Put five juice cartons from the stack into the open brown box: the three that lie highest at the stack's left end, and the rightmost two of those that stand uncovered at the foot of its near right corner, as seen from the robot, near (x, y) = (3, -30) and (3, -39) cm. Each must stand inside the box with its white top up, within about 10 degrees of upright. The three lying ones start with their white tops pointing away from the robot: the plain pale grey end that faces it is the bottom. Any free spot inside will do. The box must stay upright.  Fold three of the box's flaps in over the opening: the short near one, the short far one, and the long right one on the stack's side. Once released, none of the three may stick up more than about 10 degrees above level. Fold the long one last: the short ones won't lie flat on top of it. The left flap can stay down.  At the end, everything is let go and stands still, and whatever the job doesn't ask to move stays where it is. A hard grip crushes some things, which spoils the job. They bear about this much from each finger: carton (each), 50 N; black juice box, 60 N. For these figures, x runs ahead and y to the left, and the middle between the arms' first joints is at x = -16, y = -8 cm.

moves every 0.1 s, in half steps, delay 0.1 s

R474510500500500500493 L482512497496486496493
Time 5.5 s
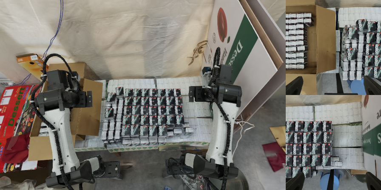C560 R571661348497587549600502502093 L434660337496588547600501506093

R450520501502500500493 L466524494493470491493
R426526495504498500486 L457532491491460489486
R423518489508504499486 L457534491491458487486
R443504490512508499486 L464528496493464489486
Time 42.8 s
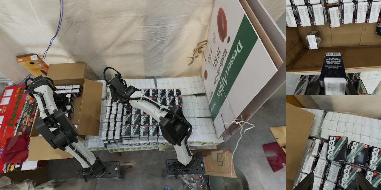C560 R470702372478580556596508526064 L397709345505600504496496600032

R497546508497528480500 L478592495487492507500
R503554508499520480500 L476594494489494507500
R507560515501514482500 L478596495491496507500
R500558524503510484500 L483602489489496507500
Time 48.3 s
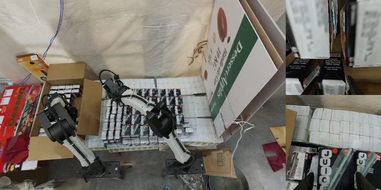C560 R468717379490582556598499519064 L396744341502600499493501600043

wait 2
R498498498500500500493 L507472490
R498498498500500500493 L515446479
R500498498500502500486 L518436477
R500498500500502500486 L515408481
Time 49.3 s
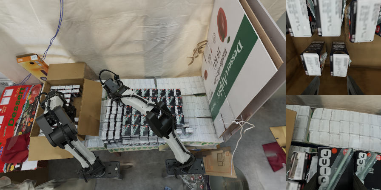C560 R468718379490582556598499519047 L398731339502600499493501600043

R504500500500502500504 L518394501504506496500
R506502498 L519382509508510495500
R507476486 L535382522519520489525
R508450472 L554390532525532482525
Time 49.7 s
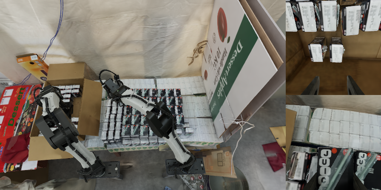C560 R468718379490582556598499519047 L397720341502600500495500600054

R500426470502490502500 L572410529530540476514
R490402467504480506500 L578422525534546472500
R486394465507466511500 L583428518536546470500
R484392467511454517500 L583430516540548473500
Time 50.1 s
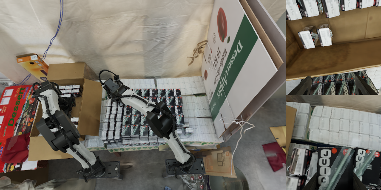C560 R468714376487584553597499526047 L406712345516598512513486598068

R492402463515446521500 L587434514540548473500
R492414471518444525500 L592438510540550471500
R491424479520442527500 L594440510540550471500
R493424491522442530500 L594440510540550469500
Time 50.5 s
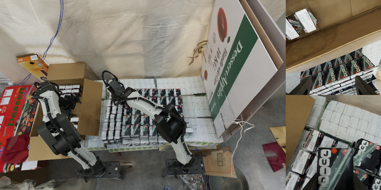C560 R470712369472583548589503546047 L414708347529594521528471592068

R490420493524442532500 L594438510542548469500
R489416491526440534500 L592436510542548469500
R485412485528440536500 L592434506544548469500
R485412483528438536500 L592432506544548469500
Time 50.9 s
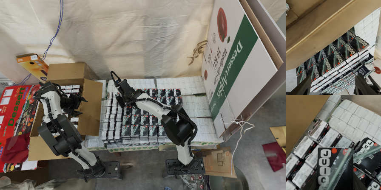C560 R473712366456580540575508566047 L424705349545585526541454579068

R487414483528438536500 L594432504544548469500
R487414481528438536500 L594430504544548469500
R489416477528436536500 L592432504544546467500
R492416473528436536500 L590432504544546467500
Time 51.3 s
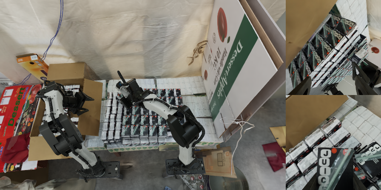C560 R475711364440575529556512582047 L434701351560575528550438561068

R492416471528436536500 L588434504542546465500
R496418470528436536500 L586438506540546465500
R496420470526434536500 L584442510541544463500
R500422468526434536500 L579440515541542463500
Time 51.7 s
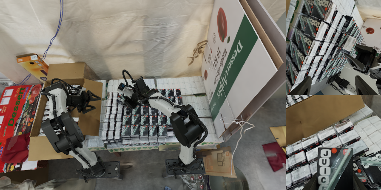C560 R477708361427567515532513594047 L445697351574563523552424539068

R500428468524436532500 L581444517540538465500
R500436472520442529500 L577450519536532466500
R496440476516450527500 L571456515532526470500
R493452480512462523500 L551456513524516476500
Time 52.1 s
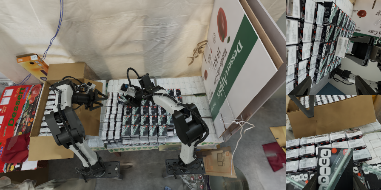C560 R478704360419559502508508599047 L455696353584552515549415518068

R495462480507466518500 L539460513519508479500
R495462482507470516500 L535464510513502483500
R497458488507472518500 L533470510511500485500
R499458488505476516500 L533476510511500487500
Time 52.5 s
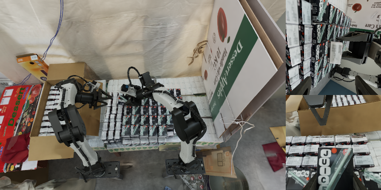C560 R478703359418557494496505600047 L460696354587548513547413513068

R499460488505476516500 L530476508509498487500
R499462486503478516500 L530474508511498487500
R499464486503478516500 L530472508511496487500
R501464486501480516500 L528470508511496487500
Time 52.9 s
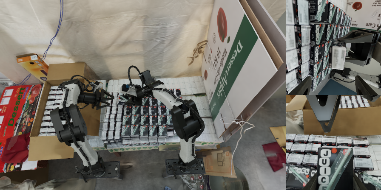C560 R479703359418556489490504599047 L462698355587548512546412513068

R499462488501484516500 L522462507513496489500
R499462486501488516500 L516456507515498489500
R497462488501490514500 L514452505515498489500
R497462488499490514500 L514452503513498489500
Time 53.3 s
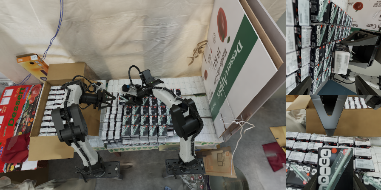C560 R479703358418555487486503599047 L463700355587548512546413514068

R497462488499492514500 L514452503513498489500
R497466490499492512500 L514456503513498489500
R499474492499496510500 L510468503509498491500
R498478496501496508500 L506482502504500494500
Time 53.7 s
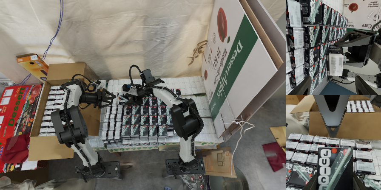C560 R479701357416552484483504599047 L465694355589544516543410510068

R498484498 L502494502
R500486500
R500488500
R500490500
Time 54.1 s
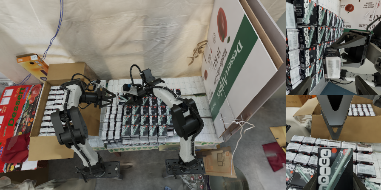C560 R478700357415550483482504598047 L465694356589542516541409509068

R500492500
R500492500
R500492500
R500494500 L500504498
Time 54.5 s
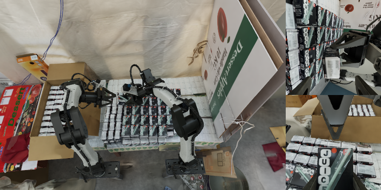C560 R478699357415550483482503598047 L465693356589542516541409509068

L500506498
L500506500
L498506500
L498506500
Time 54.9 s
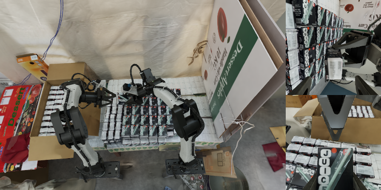C560 R478698357415550483482502598047 L465693356589542516541409508068

L498506500
L498506500
L498506500
L498506500
L498506500
L507510509
L517516519
L533522522
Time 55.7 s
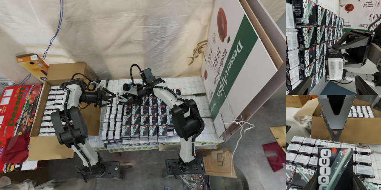C560 R478698357415550483482502598047 L466694356589542515541409509068

L542526527
L541526513500496500493
L534520500502494500493
L518506501506494500486
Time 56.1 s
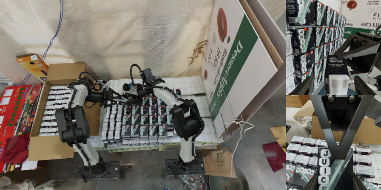C560 R478698357415550483482502598047 L473700356590543511542410513062

L506486506510494501486
L499482508512494501486
L498486506510496501486
L498490504510496503486
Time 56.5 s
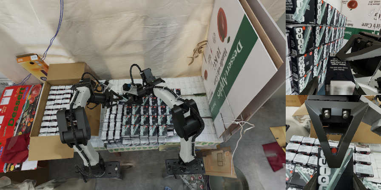C560 R479699357415551484483502598047 L475698357590541513540409511038

L496492502508496503486
L494498502506496504491
L494500502502498504494
L496500502502498502495
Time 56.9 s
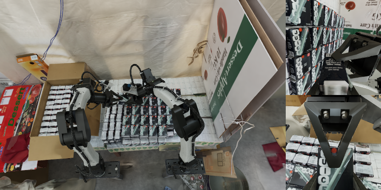C560 R478699357415551484482501598047 L475698357590542515541409510032

L496500500502498502495
R500500498498500500522 L496500500502498502505
R500500498498500500522
R502502498498502500514
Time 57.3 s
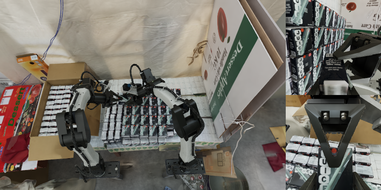C560 R478698357415550484482501598067 L474699357588544516543410510032

L504490502
R502504498 L506490500
L506490500
R522492507496510494500 L479484489496494500500
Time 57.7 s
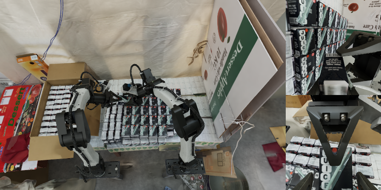C560 R478698357415549484482502598067 L474699357588545516544411510032

R539484515495520492500 L454478475492488503500
R545482517495524492500 L448476470490486505500
R555488514493530487500 L438476470483484509500
R558496508493532485500 L434480473479482513500
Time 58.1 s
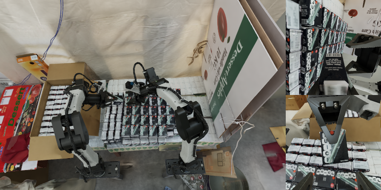C560 R483694358414550490491504600067 L466696355586546522544412516032

R556502508493534485500 L429482479477482514500
R566506502493538485500 L421484489475478518500
R574508499493544484500 L420486493471474520500
R560510502495536486500 L442492492473480516500
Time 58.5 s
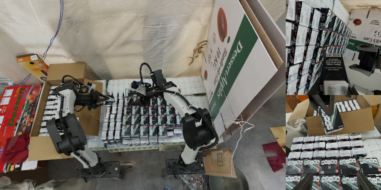C560 R494693355416554503510510599067 L451693355577556530548418531032

R562510500497538486500 L445502490469476516500
R568516497495542486500 L441508490467474516500
R560522496495536486500 L451506491471476514500
R566514498495538486500 L444506494471474516500
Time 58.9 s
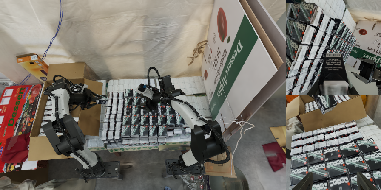C560 R502694351420558513525513596067 L444694355570564532549424544032

R570514497495540486500 L442512494467470518500
R562520496495536486500 L452508495473476514500
R567518492495538484500 L444512492471472516500
R573518489493542484500 L440514492467468518500
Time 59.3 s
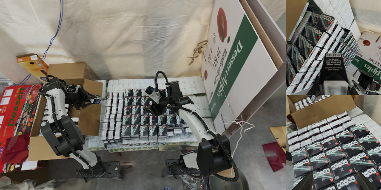C560 R512694348425561526542513590067 L436695355560573534547434559032

R565522492491536483500 L450512493473474516500
R573522487489538483500 L444514492471470518500
R579526481485542483500 L438520492467466520500
R569532483485536483500 L446514494473472516500
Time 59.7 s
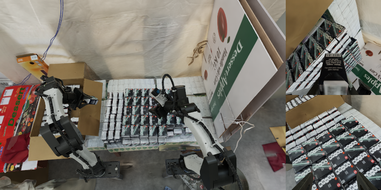C560 R520694345432564535555513583067 L430695354551579533543443570032

R574526477485538483500 L438516494471470518500
R578526475483542481500 L432524491467466520500
R568530478485536483500 L444524492469474516500
R574528475483538483500 L440528492467470516500
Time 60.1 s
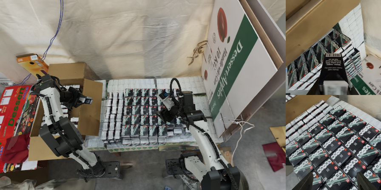C560 R530694341442568545570513571067 L421695355538587533536454581032

R582530473481542481500 L435532490463466518500
R596530466479550479500 L423532487458460521500
R601528461479552479500 L415532486456456523500
R601528459477554478500 L415532482454454525500
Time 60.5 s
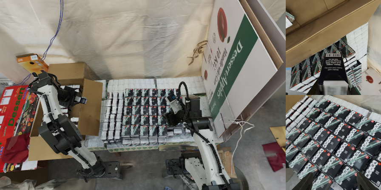C560 R540694337454572552582512556067 L413696355527592528527465590032

R603532459475554480500 L415534480454454525500
R601532459475554480500 L415536482454454525500
R601530459475552480500 L411538484454454525500
R595532460475548480500 L418560491456458523500
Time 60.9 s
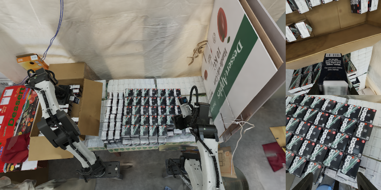C560 R554695332472577558594510532067 L403698356513597518510480598032

R591536464477546480500 L426580493458462521500
R574534471479536483500 L442582492463470518500
R566544472481532485500 L458588495471480514500
R564552476483528487500 L470592500481488513500
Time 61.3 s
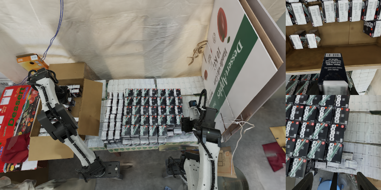C560 R564698329487581557599507513067 L396708356507600505496495600032

R564560474485528487500 L478600501487494511500
R551542483489520487500 L482588497485496509500
R543548493493512485500 L482592497487498509500
R540556499497508486500 L484598497489498511500
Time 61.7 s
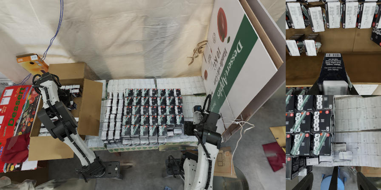C560 R570707325494585552600507500067 L395719357506600504493496600032

R540564499497506486500 L489604491487498509500
R538566499499504486500 L489600491487500509500
R532560504503500484500 L486588497489500509500
R528558506503498486500 L486582495489500509500
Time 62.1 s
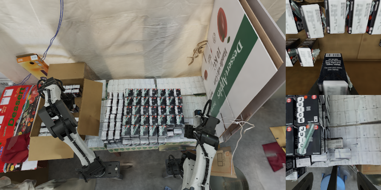C560 R573720323497587550600506496067 L396730356506600504493497600032

R524538508503496486500 L488568493489500509500
R523528510505496488500 L491562489487500509500
R522524507505496488500 L491556487487500509500
R518528503503498490500 L493556485487500507500
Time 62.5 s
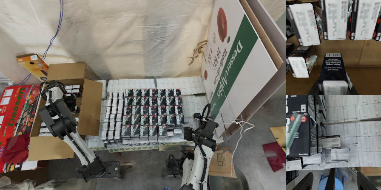C560 R574725322498586551600504496067 L395735356505600505493495600032

R514524501501496492500 L495556484485500507500
R512520503501496492500 L495552484485500507500
R514518503501496492500 L495550484485500507500
R512520501501496492500 L495550482484500507500
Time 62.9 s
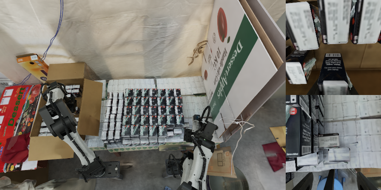C560 R575728322499586552600504496067 L395737356504600506492494600032

R512520499501498492500 L495550482484500507500
R512516499501498492500 L497548482484500505500
R510510501498498494500 L497544480484500505500
R512504503498498494500 L497540482484500505500
